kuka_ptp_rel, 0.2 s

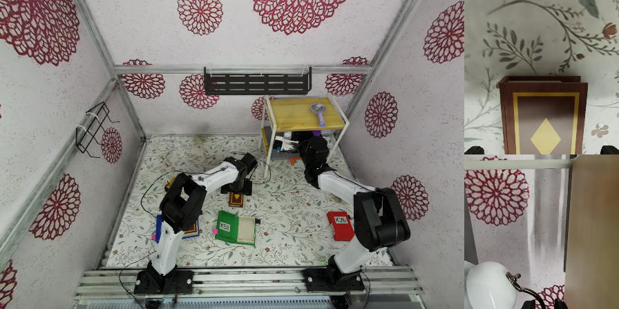R joints 11 96 57 37 4 -89, 509 -211 284, 99 13 -1, 1 0 100, 17. L joints -40 122 93 -54 -5 -35, 343 36 53, 17 -2 -99, -9 -100 1, 80. Camera -122 64 880, 64 -1 -77, -2 -100 0

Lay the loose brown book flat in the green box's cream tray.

R: GRIP(16.0)
L: PTP_REL {A1 0.01, A2 0.24, A3 0.49, A4 -0.29, A5 -0.03, A6 0.04}
